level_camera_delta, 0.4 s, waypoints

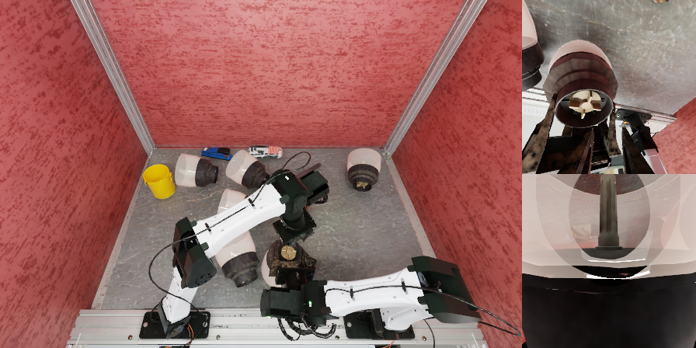R 92 733 287, -7 33 94, -99 -11 -3, 77. L 113 683 300, 22 97 -11, 89 -16 42, 32. Camera 882, 1 78 62, 100 -1 0

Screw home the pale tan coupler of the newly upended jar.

R521503504508503486482 L497509495497500503499
